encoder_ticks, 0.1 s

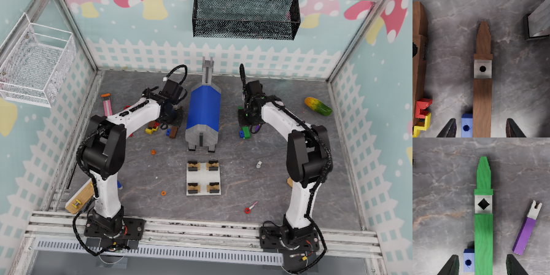R joints 19 114 86 -39 3 8, 438 -157 71, 37 8 -93, 20 -98 -1, 45. L joints -23 112 83 -39 -5 -12, 422 144 70, 36 -5 -93, -15 -99 -1, 46. Camera -145 -12 944, 49 2 -87, 6 -100 1
2269,3344,3025,1600,2080,2136,45,1789,3324,2994,1600,1988,1906,46

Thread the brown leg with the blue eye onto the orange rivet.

2269,3344,3024,1600,2080,2136,46,1789,3334,2990,1614,1989,1907,46
